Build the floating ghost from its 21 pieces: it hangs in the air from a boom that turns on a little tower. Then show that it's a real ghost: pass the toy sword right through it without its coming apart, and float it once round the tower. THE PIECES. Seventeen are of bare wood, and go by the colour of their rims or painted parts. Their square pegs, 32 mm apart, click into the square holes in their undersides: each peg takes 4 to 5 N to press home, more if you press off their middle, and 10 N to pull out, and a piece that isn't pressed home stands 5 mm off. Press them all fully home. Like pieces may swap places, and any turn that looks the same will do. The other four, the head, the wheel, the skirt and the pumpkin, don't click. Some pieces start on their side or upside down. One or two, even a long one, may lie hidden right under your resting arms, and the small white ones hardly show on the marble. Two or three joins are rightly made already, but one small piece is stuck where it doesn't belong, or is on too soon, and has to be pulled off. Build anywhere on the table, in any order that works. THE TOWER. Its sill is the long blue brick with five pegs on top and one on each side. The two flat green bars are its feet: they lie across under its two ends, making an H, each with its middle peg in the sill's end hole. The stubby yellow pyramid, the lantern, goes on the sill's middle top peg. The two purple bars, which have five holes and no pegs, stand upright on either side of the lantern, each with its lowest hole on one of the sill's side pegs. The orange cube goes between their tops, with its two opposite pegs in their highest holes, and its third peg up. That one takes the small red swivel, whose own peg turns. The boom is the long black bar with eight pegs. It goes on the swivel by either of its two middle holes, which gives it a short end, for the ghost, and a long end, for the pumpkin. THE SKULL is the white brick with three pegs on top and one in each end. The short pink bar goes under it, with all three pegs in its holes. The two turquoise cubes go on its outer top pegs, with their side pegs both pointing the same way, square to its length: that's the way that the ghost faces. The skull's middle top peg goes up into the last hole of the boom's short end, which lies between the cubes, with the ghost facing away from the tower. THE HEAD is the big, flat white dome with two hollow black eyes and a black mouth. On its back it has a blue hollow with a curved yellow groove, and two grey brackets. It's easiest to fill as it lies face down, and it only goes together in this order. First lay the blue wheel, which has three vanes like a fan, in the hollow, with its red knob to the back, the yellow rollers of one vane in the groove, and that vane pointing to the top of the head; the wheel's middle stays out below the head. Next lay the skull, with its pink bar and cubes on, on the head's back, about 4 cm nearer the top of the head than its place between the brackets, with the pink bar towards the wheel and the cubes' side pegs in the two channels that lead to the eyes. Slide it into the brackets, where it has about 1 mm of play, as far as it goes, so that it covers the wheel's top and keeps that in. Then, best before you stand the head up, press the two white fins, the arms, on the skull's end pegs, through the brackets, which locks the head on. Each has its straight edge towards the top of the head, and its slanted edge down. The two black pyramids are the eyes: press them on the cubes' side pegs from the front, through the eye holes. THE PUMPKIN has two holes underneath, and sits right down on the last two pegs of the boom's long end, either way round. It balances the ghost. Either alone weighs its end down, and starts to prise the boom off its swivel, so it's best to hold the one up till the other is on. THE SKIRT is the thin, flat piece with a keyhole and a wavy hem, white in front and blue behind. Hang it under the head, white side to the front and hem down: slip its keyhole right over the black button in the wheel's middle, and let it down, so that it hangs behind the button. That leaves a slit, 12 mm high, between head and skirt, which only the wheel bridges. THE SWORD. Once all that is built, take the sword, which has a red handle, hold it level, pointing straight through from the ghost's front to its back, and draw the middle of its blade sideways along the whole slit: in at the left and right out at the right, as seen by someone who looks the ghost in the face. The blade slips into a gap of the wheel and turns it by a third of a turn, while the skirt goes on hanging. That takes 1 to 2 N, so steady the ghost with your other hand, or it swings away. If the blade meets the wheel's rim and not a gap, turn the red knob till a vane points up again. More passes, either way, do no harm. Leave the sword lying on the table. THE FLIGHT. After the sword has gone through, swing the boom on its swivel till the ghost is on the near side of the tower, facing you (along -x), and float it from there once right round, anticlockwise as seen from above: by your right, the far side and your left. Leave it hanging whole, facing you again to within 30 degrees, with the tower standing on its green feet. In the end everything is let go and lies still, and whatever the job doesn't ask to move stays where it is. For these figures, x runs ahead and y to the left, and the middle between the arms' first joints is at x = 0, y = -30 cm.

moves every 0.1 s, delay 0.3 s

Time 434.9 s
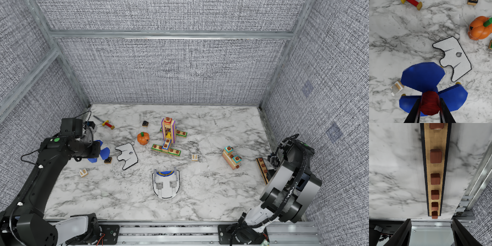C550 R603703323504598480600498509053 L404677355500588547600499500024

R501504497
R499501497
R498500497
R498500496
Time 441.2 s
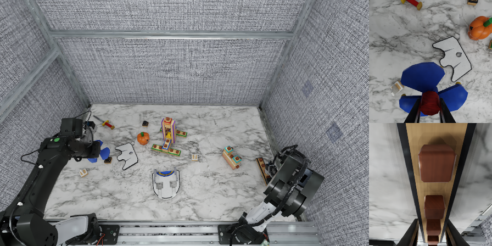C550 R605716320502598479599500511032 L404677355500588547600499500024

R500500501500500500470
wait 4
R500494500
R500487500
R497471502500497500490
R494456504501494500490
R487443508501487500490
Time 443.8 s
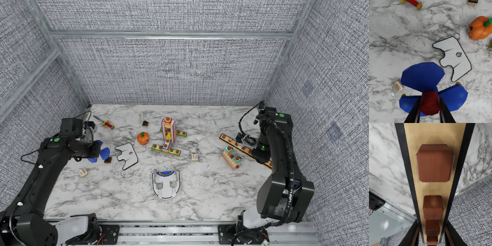C550 R581675345517599500554491584031 L404677355500588547600499500024

R476494512499473497490
R477497509498473497490
R477499507497473497490
R479502504496473497490
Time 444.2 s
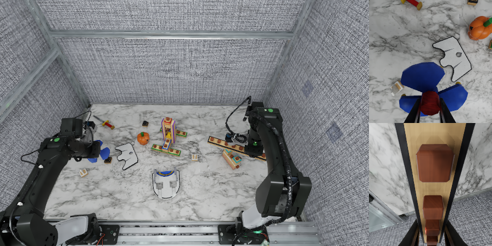C550 R572673350517598504529491595031 L404677355500588547600499500024

R480504503495473497490
R480509505496473497490
R480513507497473497490
R479520512499473498490
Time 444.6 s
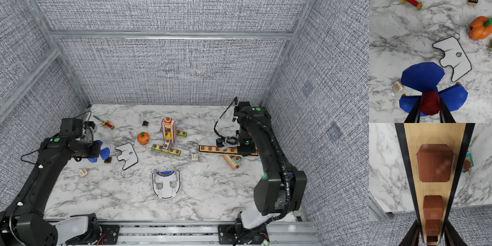C550 R564674352518598504502496600031 L404677355500588547600499500024

R480524514500473498490
R487518513501480498490
R490517513502484499490
R492516512503487499490
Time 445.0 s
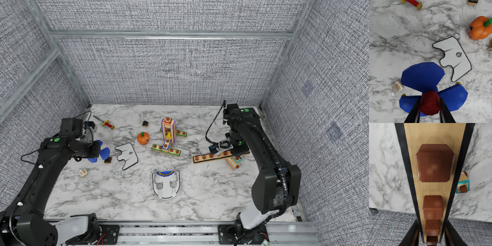C550 R557679354518598504475500597031 L404677355500588547600499500024

R492517510502488499490
R493514508502490499490
R495511507502492499490
R497510505502494499490
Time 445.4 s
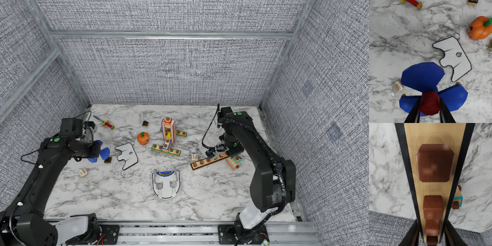C550 R554685357518598507460501592031 L404677355500588547600499500024

R498510504502495499490
R498510503502496499490
R498509503502497499490
R499508502501497499490
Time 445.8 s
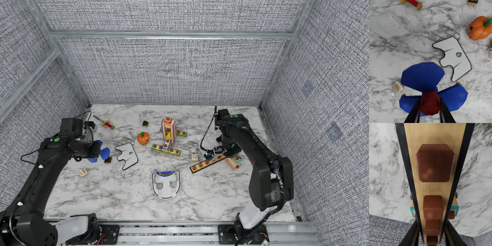C550 R552689358517598509454500589031 L404677355500588547600499500024

R500508502
R500506501
R501504501
hold
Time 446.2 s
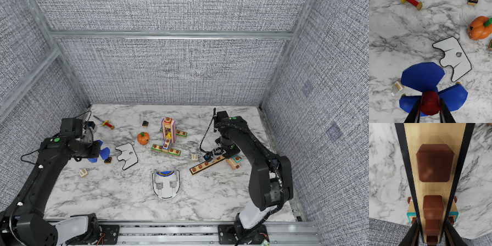C550 R551692359517598509452500588031 L404677355500588547600499500024

hold
hold
hold
hold
